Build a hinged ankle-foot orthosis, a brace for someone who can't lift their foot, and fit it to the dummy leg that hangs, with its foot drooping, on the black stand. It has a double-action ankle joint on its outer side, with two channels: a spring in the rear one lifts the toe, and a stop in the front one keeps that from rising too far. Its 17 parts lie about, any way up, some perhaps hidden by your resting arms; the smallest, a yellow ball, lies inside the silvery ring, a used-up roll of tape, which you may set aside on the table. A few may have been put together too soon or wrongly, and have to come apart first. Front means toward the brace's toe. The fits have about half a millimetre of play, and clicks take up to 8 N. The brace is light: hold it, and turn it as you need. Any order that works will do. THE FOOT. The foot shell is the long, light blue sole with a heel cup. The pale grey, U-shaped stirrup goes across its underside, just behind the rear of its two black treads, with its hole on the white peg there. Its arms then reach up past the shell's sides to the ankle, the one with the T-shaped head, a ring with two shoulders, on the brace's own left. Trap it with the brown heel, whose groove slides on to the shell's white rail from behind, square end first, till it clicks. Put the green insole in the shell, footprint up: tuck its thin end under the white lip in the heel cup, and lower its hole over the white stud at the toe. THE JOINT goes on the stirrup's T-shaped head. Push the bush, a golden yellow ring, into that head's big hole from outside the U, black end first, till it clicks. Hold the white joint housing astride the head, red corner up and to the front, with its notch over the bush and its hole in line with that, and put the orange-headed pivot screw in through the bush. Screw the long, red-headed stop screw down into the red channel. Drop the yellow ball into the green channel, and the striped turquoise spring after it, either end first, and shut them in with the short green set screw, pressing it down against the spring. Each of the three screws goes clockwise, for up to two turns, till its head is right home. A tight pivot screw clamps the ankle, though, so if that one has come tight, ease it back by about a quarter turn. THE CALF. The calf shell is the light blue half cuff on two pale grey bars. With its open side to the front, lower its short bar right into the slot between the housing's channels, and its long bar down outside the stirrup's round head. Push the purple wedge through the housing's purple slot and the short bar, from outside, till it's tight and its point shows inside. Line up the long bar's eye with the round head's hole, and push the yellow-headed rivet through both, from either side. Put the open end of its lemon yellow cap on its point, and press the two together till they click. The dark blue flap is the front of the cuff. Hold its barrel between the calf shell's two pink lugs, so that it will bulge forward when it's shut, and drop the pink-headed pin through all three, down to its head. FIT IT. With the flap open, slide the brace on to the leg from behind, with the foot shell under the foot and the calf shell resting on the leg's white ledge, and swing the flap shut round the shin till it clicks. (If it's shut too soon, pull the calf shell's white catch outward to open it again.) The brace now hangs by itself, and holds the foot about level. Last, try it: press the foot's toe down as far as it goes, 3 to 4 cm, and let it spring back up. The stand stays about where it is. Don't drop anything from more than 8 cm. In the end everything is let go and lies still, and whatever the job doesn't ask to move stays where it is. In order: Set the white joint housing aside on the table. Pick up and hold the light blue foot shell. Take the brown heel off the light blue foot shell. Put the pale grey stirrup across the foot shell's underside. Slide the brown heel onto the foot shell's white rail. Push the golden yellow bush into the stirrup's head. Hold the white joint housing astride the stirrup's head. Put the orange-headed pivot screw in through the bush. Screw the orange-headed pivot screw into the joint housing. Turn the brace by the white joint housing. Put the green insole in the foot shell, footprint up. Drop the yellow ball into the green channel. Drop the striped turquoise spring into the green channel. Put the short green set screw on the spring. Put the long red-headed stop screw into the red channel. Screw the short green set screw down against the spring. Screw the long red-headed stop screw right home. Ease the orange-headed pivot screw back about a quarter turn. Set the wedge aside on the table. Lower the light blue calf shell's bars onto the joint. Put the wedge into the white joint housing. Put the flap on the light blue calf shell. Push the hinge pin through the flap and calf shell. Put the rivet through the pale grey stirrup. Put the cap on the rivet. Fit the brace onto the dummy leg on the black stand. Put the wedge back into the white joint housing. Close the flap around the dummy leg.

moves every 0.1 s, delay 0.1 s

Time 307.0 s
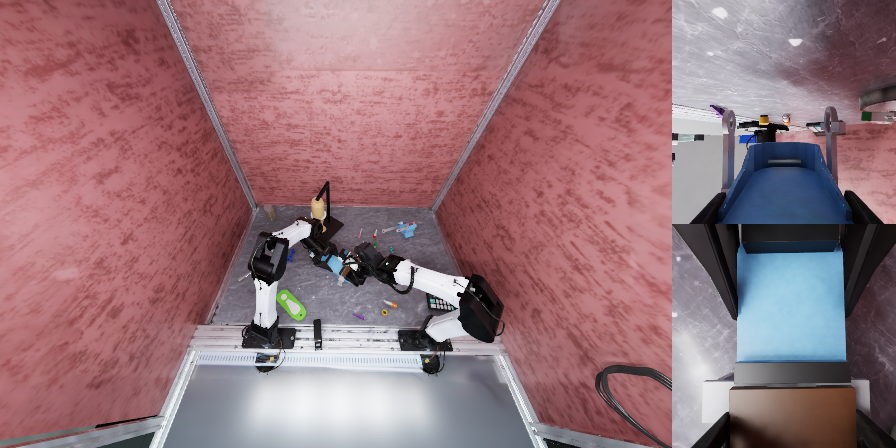C549 R514693345450580532551497586068 L502695353568561460552498585068

R474459519515499519490 L512494488495502496490
R474459519515499519490 L512493488494502496490
R475459519515499519490 L512493488495502496490
R474459519515499519490 L512493488495502496490
R474459519515499519490 L512493488494502496490
R475459519515499519490 L512493488494502496490
R475459519515499519490 L512493488495501496490
R474459519515498519490 L512493488494501496490
R474459519515498519490 L512493488494501496490
R474459519515499519490 L512494487494501496490
R480466516513499516490 L506496493496500498490
R485472513511499514490 L499499498497498500490
R485472513511499514490 L499499498497499500490
